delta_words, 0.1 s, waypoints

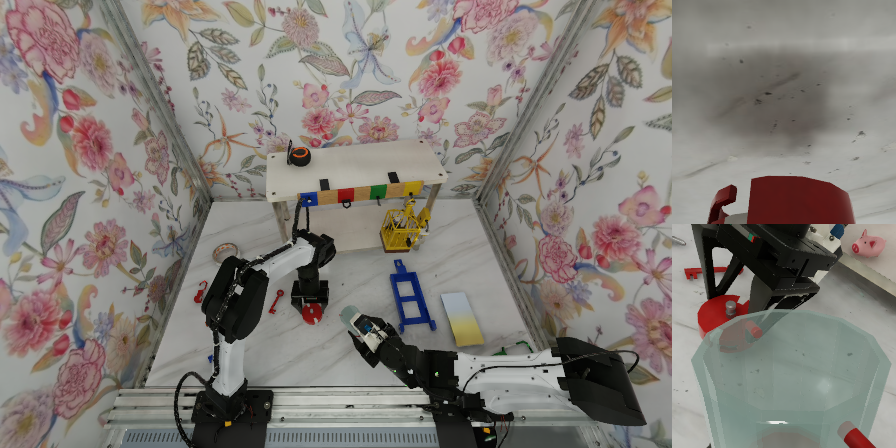R 52 752 274, -59 39 70, 69 -21 69, 52. L -80 819 346, 3 94 -35, 100 -4 -2, 61. Camera 878, -1 77 64, 100 1 0

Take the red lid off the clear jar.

R right 0 tipaway 0 close 40 L left 10 down 35 near 3 tipnear 1 cw 4 tipleft 1 close 41
